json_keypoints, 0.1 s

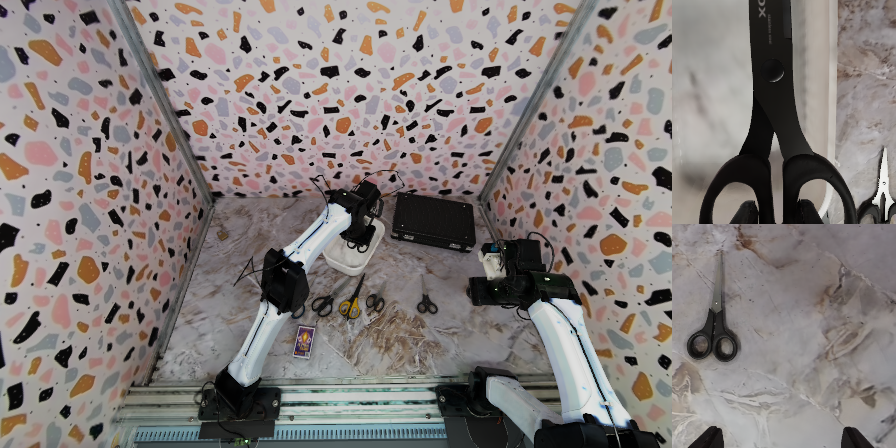R 217 -326 186, 42 -1 -91, -1 -100 0, 60. L 424 -19 141, 25 -18 -95, -50 -87 4, 19. Camera -134 66 880, 65 -1 -76, -1 -100 0
{"right": {"points": [166.6, -325.4, 294.9, 217.4, -286.0, 185.9, 216.9, -366.2, 186.2]}, "left": {"points": [395.0, 2.8, 255.2, 414.6, -35.9, 141.7, 434.2, -2.0, 140.2]}}

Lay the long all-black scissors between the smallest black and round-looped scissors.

{"right": {"points": [166.6, -325.5, 294.7, 217.3, -286.0, 185.7, 216.8, -366.4, 186.0]}, "left": {"points": [361.8, -24.5, 250.5, 383.3, -54.2, 135.8, 391.9, -36.2, 134.5]}}
